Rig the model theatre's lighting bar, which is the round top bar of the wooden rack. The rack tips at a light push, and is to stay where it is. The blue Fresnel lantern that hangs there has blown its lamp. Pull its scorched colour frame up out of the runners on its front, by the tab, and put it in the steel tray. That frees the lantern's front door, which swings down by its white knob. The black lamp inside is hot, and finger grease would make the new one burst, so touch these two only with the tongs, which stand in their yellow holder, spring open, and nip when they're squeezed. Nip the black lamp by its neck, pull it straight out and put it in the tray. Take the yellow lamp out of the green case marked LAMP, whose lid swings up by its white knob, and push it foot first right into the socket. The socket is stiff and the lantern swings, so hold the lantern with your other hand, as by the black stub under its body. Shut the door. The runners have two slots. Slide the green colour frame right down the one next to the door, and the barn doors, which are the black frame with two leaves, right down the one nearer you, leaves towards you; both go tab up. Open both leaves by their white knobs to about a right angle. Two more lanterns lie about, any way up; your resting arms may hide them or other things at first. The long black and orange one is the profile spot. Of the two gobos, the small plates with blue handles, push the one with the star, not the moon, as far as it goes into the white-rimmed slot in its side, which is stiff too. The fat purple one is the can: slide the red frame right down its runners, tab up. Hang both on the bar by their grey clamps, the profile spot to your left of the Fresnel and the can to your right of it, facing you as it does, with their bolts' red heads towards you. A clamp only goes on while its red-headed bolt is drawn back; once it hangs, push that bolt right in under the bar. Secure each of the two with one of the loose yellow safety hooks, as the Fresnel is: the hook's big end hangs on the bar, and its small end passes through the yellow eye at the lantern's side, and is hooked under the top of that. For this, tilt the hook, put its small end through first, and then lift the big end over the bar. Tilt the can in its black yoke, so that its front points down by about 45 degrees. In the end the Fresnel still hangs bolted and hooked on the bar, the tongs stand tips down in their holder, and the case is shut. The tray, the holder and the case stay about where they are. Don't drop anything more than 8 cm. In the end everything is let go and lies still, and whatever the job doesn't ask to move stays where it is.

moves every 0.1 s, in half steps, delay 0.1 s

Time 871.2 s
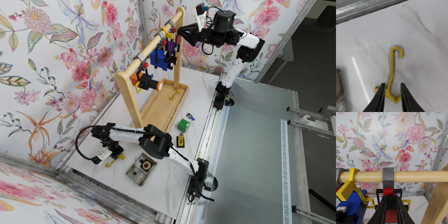C556 R515587422408499540540502592017 L422714313478594474422499562028

R489506491
R489506491
R489506491
R490506492
R490506492
R490506492
R491504494
R493504493
R493504493
R494504494
R494504494
R494504494
R494504494
R494504494
R494504494
R495502496
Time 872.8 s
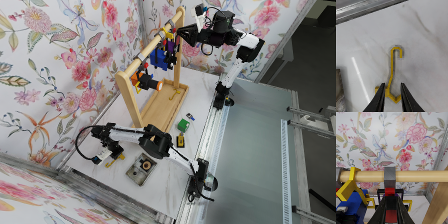C556 R514588421408499540540502592017 L422714313478594474422499562028

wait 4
R502500499
R502504499
R502506499
R501508502
R504508502
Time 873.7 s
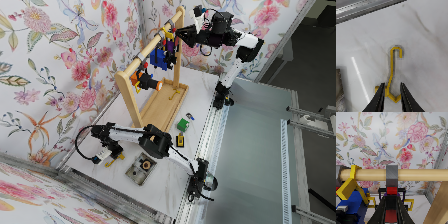C556 R513589420408500539539501592017 L422714313478594474422499562028

R505508504
R507510503
R508512504
R507512503
R505514504
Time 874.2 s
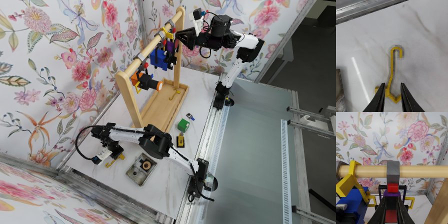C556 R513592420408499539539502592017 L422714313478594474422499562028

R505516504
R505518504
R504520502
R503522501
R503522501
